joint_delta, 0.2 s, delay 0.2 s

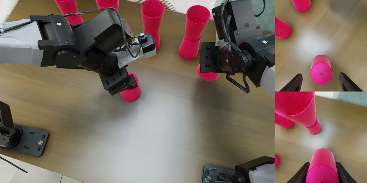R joints 30 71 54 -44 11 17, 274 -180 140, 50 9 -86, 19 -98 0, 50. L joints -55 81 56 -35 2 1, 198 24 111, 26 -42 -87, -84 -55 2, 65. Camera -96 -68 705, 39 9 -92, 21 -98 -1

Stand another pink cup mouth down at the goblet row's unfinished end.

R389573487610450406498 L496500497494487485499
